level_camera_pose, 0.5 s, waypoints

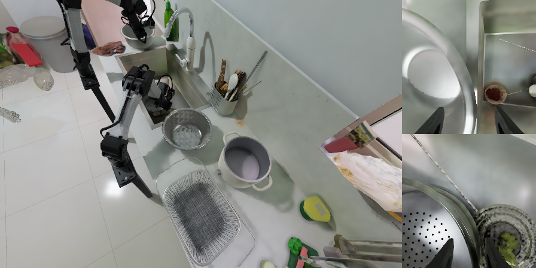R -144 910 773, 16 88 45, 86 10 -50, 38. L -325 629 1111, 15 94 31, 51 20 -84, 59. Camera 953, 10 85 52, 99 -11 0
R464727443516588545586510450038 L419657528515594531551520416059

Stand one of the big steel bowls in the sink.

R461708431517589542586508449038 L420661530515594531550520416060
